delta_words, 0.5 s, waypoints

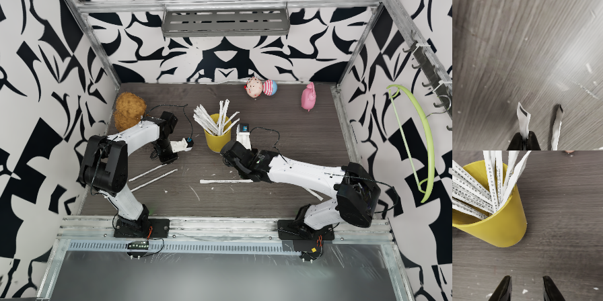R 26 763 448, -14 64 76, 99 14 7, 28. L -260 880 463, -5 100 -2, 46 1 -89, 6. Camera 917, -2 86 50, 100 2 0

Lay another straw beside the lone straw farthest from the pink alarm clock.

R left 29 up 28 away 27 tipaway 16 cw 15 tipleft 13 open 1 L left 4 down 3 near 8 tipnear 1 ccw 1 tipleft 1 close 2
